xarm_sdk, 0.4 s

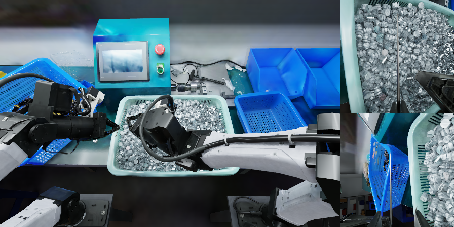R 242 125 200, 57 71 -41, -8 -44 -89, 34. L 223 179 200, 40 -54 -74, -10 -83 55, 3. Camera -23 1 663, 54 1 -84, 1 -100 -1
right.set_servo_cartesian([242.2, 125.5, 199.5, -114.5, -11.2, -33.4])
right.set_gripper_position(314)
left.set_servo_cartesian([222.9, 179.2, 200.5, 143.3, -22.4, 9.2])
left.set_gripper_position(25)

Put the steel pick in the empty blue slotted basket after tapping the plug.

right.set_servo_cartesian([250.3, 132.7, 210.9, -112.4, -10.5, -34.4])
right.set_gripper_position(309)
left.set_servo_cartesian([227.0, 179.5, 210.6, 142.9, -23.9, 9.4])
left.set_gripper_position(0)
